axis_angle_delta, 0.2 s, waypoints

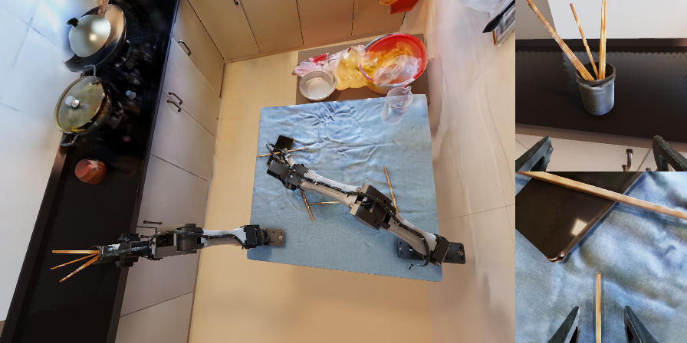R 273 174 44, 37 15 -92, 41 -91 2, 42. L -111 893 173, -14 97 -19, 99 14 -3, 93. Camera 2 4 1060, 25 30 -92, 8 -95 -29

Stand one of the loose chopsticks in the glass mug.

right position: 0.2 0.6 -1.5; rotation: 0.81 -0.12 0.57 0.5; gripper: 4.2
left position: 2.3 -2.6 -0.3; rotation: -0.35 0.28 -0.89 7.9; gripper: 5.1
